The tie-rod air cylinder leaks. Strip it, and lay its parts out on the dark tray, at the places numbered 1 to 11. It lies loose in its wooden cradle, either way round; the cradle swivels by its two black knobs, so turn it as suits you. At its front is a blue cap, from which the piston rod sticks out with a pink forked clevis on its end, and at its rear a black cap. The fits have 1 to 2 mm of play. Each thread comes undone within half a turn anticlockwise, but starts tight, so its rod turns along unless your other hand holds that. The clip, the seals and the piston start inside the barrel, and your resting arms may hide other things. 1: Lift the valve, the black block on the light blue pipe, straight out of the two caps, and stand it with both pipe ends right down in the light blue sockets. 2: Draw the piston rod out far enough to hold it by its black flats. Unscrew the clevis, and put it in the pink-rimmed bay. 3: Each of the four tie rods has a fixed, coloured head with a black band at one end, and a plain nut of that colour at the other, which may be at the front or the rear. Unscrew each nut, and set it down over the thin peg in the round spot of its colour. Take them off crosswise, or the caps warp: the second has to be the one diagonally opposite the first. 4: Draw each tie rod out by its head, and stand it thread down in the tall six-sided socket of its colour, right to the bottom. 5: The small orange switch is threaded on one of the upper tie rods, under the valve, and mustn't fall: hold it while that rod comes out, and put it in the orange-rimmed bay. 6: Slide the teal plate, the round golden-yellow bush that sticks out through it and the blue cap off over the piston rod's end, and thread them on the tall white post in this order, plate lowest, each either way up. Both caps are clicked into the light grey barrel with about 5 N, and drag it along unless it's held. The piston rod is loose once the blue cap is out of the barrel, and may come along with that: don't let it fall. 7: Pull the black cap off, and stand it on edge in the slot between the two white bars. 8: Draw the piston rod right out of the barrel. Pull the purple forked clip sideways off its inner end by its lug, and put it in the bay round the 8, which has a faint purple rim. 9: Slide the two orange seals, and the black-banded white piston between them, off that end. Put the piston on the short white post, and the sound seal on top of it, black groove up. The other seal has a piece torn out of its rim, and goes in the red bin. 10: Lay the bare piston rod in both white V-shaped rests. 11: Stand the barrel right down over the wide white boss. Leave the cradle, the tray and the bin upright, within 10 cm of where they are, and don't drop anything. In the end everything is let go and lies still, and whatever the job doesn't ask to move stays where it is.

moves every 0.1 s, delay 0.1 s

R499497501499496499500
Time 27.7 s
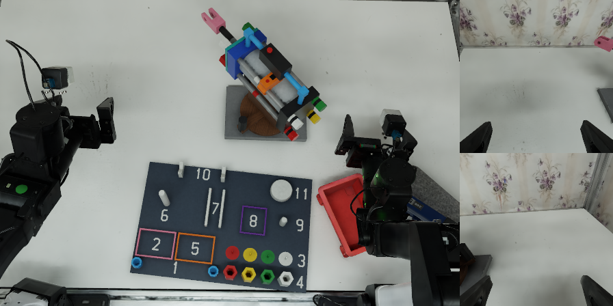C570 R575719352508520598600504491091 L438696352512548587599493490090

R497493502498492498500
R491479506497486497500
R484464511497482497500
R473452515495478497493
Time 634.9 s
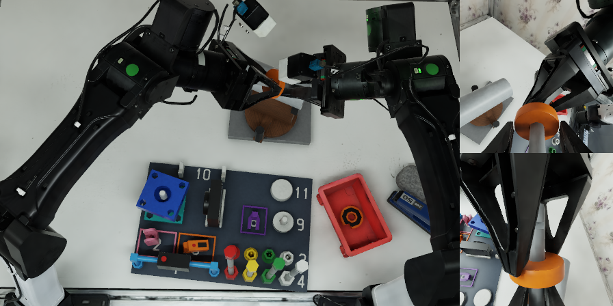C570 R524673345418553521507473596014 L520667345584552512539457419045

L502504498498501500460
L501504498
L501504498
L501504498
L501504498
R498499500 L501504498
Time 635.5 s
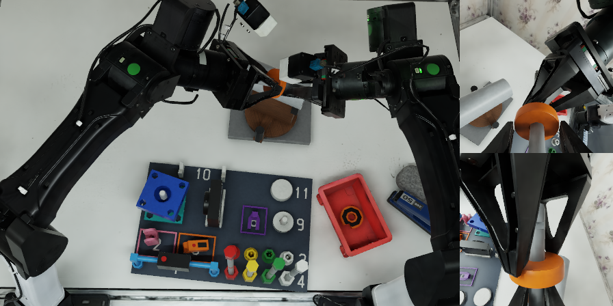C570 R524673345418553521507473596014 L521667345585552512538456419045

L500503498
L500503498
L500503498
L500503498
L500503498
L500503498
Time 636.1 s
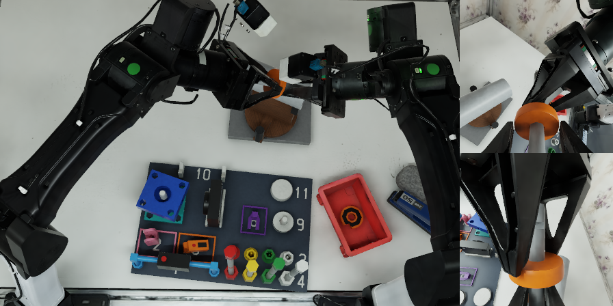C570 R524673345418553521507473596014 L521667345585552511538456419045

L500503498
R498499499 L495500498
R498498499 L490497498
R498499499 L486494497
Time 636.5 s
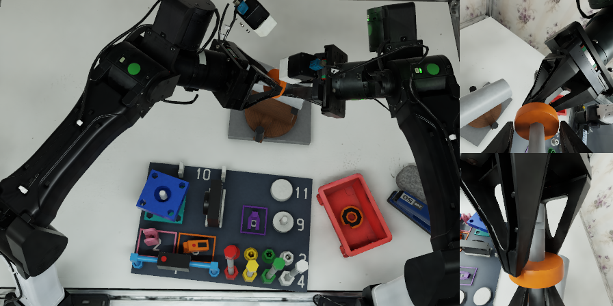C570 R524673345418554521507473596014 L521667345585551511537455419045

L483492497
L480490496
R501498501 L478487496
R502498501 L476484494502499502490
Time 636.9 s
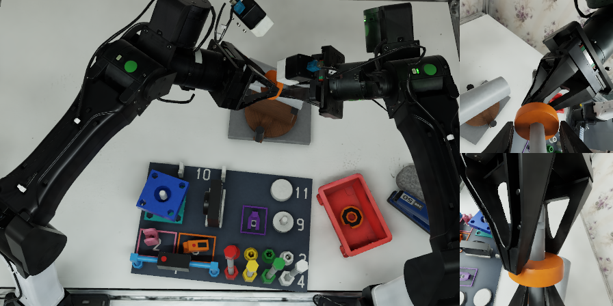C570 R523673345418553520506473596014 L520667344586551508535453419045

R503498502 L473482494502498503490
R504499503 L471481495502497503490
R505501503 L469480496502496503490
R506502504 L466478496502496503490
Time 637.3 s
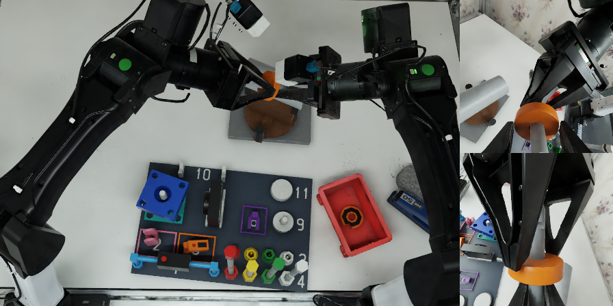C570 R522672344416551518505473596014 L518666344586550506533453418045

R506502504500502498490 L463476496502496503490
R508503505500503497490 L460475496502495503490
R510504506501503497490 L458474496502495503490
R512506507501504496490 L460475497503494503490
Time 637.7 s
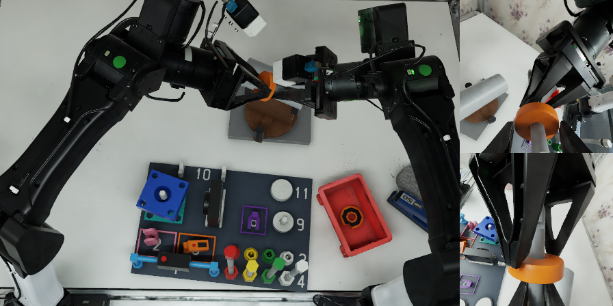C570 R520671343414549516504474597014 L516665343586551504531453417045

R513507508501504495490 L462476498503493503490
R515509508501505493490 L464478498502493503490
R516510509501506493490 L465479499502492503490
R516510509501506492490 L465479499502492503490
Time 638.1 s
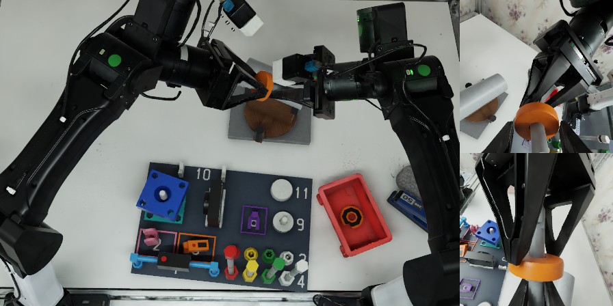C570 R519670343413547515503474597014 L515664342586550503530454417045

R516510509501506492490 L465479499502492503490
R517510509501506492490 L466479499502492503490
R517511509501506492490 L466479499502492503490
R517511509501506492490 L466479499502492503490
R517511509501506492490 L466479499502492503490
R517510509501506492490 L466479499502492503490
R517511509501506492490 L466479499502492503490
R517510509501506492490 L466479499502492503490
R517510509501506492490 L466479499502492503490
R517511509501506492490 L466479499502492503490
R517511509501506492490 L466479499502492503490
R517511509501506492490 L466479499502492503490
R517510509501506492490 L466479499502492503490
R517511509501506492490 L466479499502492503490
R517511509501506492490 L466479499502492503490
R517511509501506492490 L466479499502492503490
R517511509501506492490 L466479499502492503490
R517511509501506492490 L466479500502492503490
R515509509501506492490 L469481500502492503490
R513508509501506492490 L473484501502492503490
R511507508501506492490 L476486501502492503490
R509505508501506492490 L480488502502492503490
R507504508501506492490 L483491503502492503490
R505502508501506493490 L486493502502492503490
R503501506501505493490 L489495502502493503490
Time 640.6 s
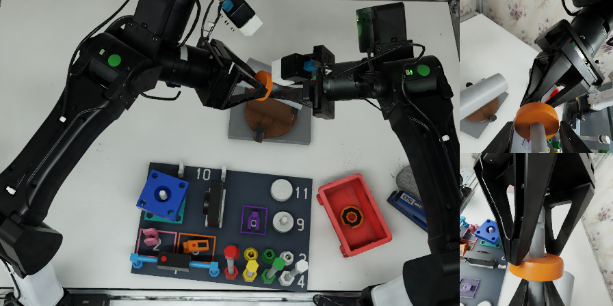C570 R519670343414548516503474597014 L515664343586550504531454417045

R501499505501504494490 L491495502502493503490
R500497505502504495490 L491495502502494503490
R501498504501503496490 L493497502502494503490
R501499503501503496490 L495499502501494503490
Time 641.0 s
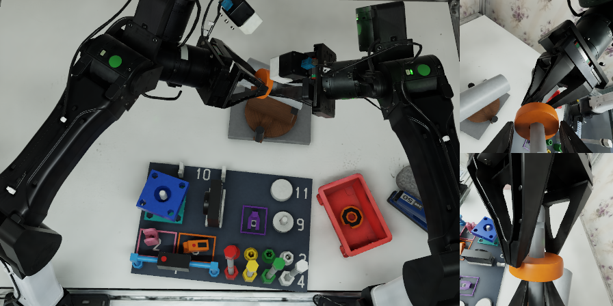C570 R519671344415550518506474596014 L515665344586550506532454418045

R501498503501502497490 L496499502502494503490
R500497502502502497490 L495498501502495503490
R500497502 L494497500502495503490
R499496501 L494497499502496503490
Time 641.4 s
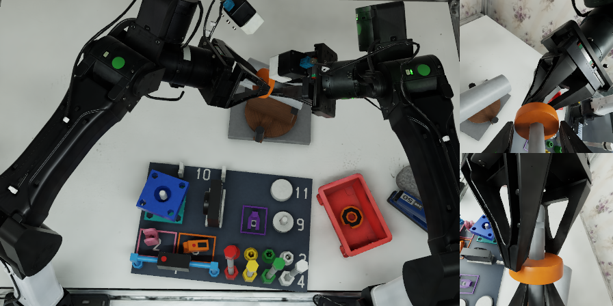C570 R520671344417552520507475596014 L516666344586550507534454418045

R498496500 L493497499501496503490
R498497499 L493497498501496504490
R498498499 L493498498501496504490
R498497499 L493498497500497503490
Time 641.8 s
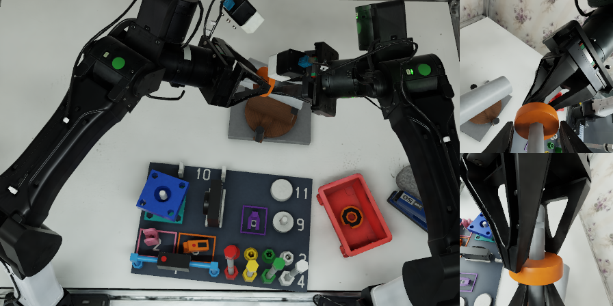C570 R520671345418553521508473596014 L516665345586550508535455418045

R499497499 L494498498500498502490
R500498500 L496498499
L497500500
L498500500
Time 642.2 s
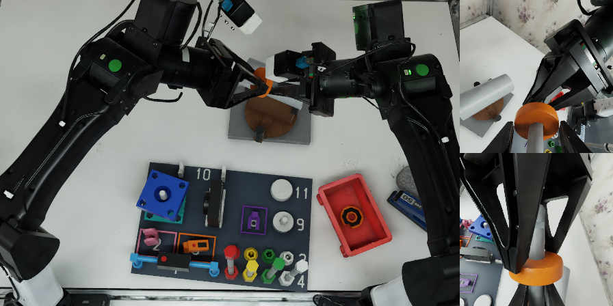C570 R519671344418553521507473596014 L515665344585552510537456418045

L498499500
L498499501
L498499500
hold
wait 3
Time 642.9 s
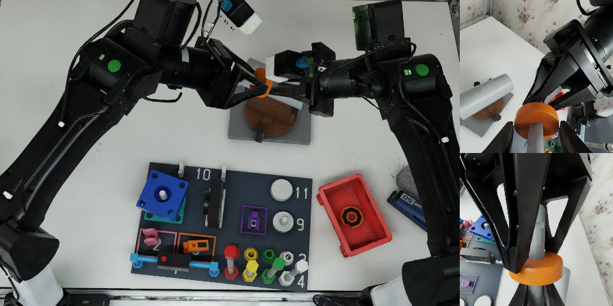C570 R519670344418553520506473596014 L515664344585552510537456418045

hold
L500500500500500500514
L500500500500500500513
L500500500500500500512
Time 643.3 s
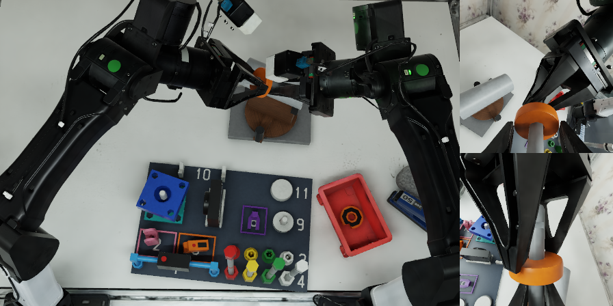C570 R519670345417552521506472596014 L515665343584553510538455419051

R501504498 L503494504503500498500
R501508495495500498490 L505491506505500497500
R501508495495500498490 L505491506505500497500
R501508496495500498490 L504491506505500496500
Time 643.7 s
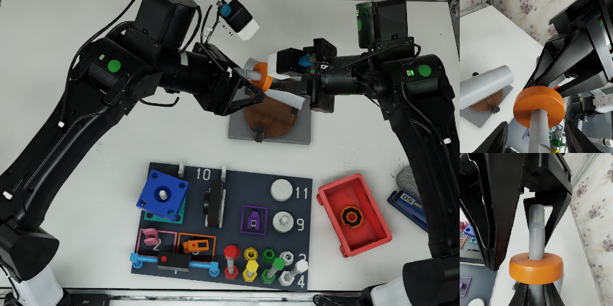C570 R519668345416550522507469595014 L514667343583556509539454421057

R501507497496500498490 L504492505504500497500
R501506498497500498490 L503494503503500498500
R501505500 L502497501
R501504502
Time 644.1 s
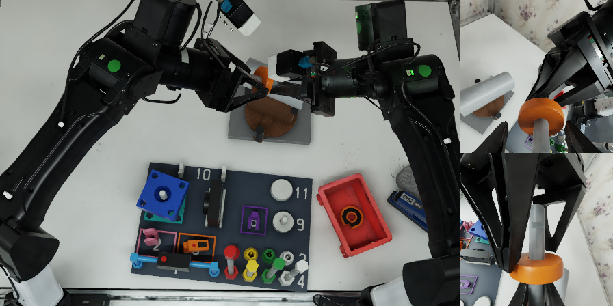C570 R519669344417552520507473596014 L515665344584553511538456419057

R500503503
R500502503
R500502503
R500502503
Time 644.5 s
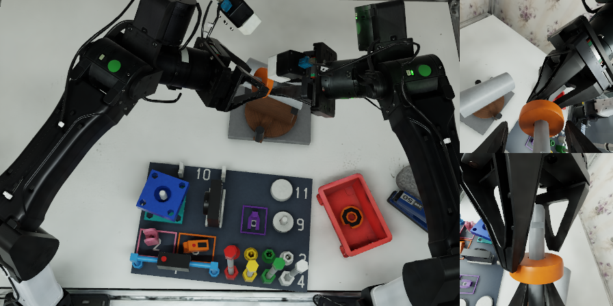C570 R519670344417552520506474596014 L515665344584553511538456419057

R500501503
hold
hold
hold
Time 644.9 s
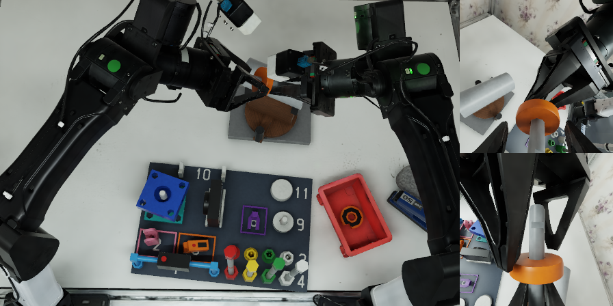C570 R520670344417553520507474596014 L515665344584553511538456419057

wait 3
L501502499499501500500
L502503499
L503504499499502499500
L504504499
L505505499498503499500
L506506499498503498500
L507506499498503498500
L507506499498504498500
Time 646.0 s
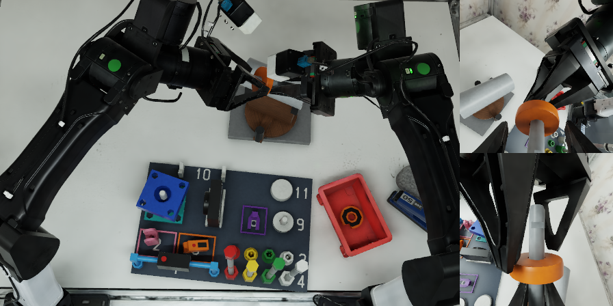C570 R520670345418553520507473596014 L515665344585552511538456419057

L506507499498503498500
L506507499498503499500
L505506499499503499500
L505506499498502499500
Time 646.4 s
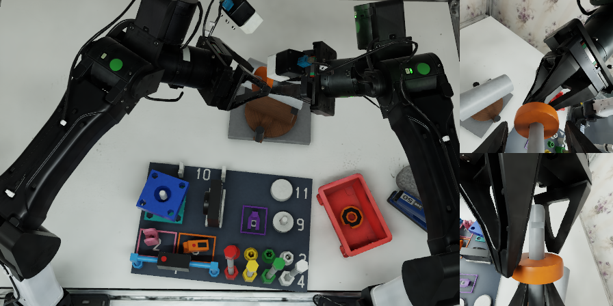C570 R520670345417553520507473596014 L516665344585551510537455418057

L505506499498502499500
L504505499
L502505499
L501504499
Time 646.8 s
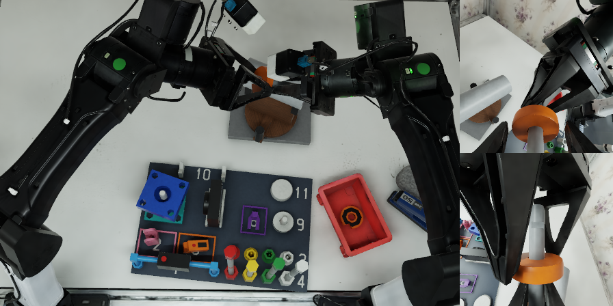C570 R520670345417553520507473596014 L517665344586551508535454418057

L500503500
L500502500
hold
hold
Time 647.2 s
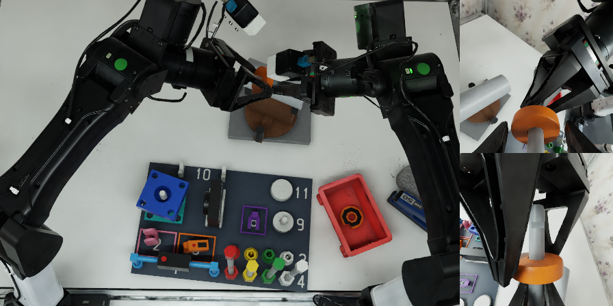C570 R520670345417553520507473596014 L517666344586551507534454418057

hold
L499501500500500500460
L499501500500500500460
L500500499500501500460
L499500499500500500460
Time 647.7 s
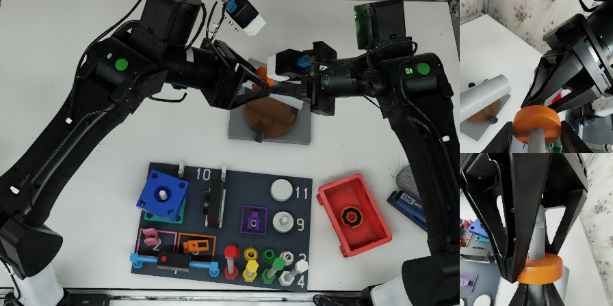C570 R520670345418553521507473596014 L517666344586551507535453418046

L499500499500500500460
hold
hold
hold
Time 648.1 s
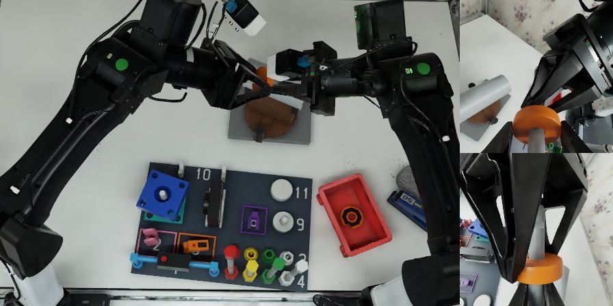C570 R520670345418553521507473596014 L517666344586550507534453418046

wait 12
L498496499
L497492499
L494491498
L492489497
L490489497
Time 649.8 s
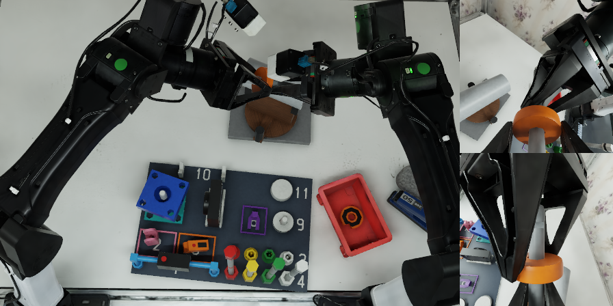C570 R519670344417552520506474596014 L517666344586551507534453419046

L488487497
R502500501 L487486497
R502501502 L486485498
R502501502 L486485498
